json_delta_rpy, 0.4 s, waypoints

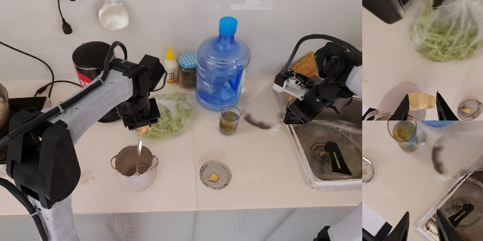R 355 -293 173, 25 22 -94, 67 -74 0, 37. L 366 147 137, 22 4 -98, 29 -96 2, 37. Camera -103 43 725, 64 -2 -77, -3 -100 0

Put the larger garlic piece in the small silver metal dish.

{"right": {"position": {"x": 0.1, "y": 0.1, "z": -0.1}, "rotation": {"roll": 0.0, "pitch": 0.0, "yaw": -0.1}}, "left": {"position": {"x": -48.7, "y": -160.6, "z": -19.2}, "rotation": {"roll": 0.7, "pitch": 2.9, "yaw": -25.7}, "grip": 0.33}}
